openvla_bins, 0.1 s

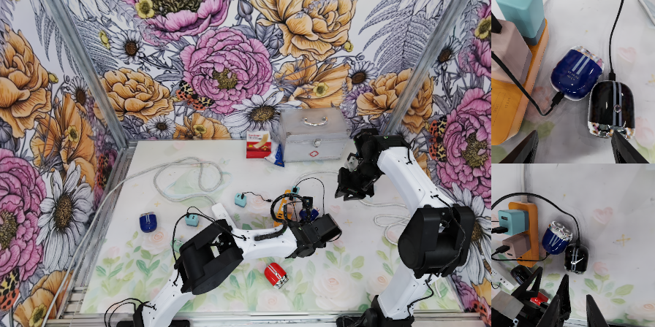R 300 101 858, -24 58 78, 94 33 4, 27. L 202 217 905, 25 2 97, 97 4 -25, 71. Camera 881, 0 -65 -76

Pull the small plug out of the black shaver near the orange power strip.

129 127 128 126 130 131 78 131 130 129 131 129 130 199
